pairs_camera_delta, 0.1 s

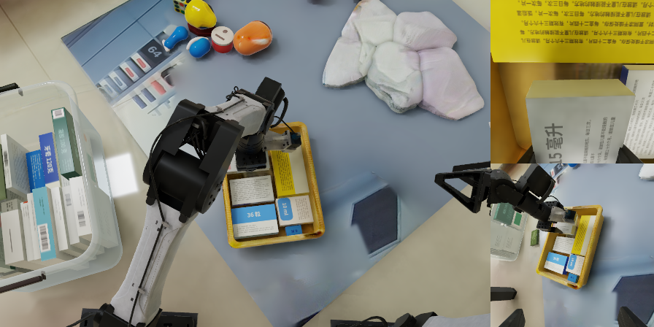R 341 20 669, -69 -23 69, 73 -16 67, 70. L 7 -14 975, -3 34 94, 12 94 -33, 56. Camera 971, 1 -34 -94

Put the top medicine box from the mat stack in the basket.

R: position x=+0 y=+0 z=+0 grip=-1 | L: position x=+4 y=+0 z=+10 rotation rx=+0.5 ry=+0.2 rz=+0.2 grip=-3
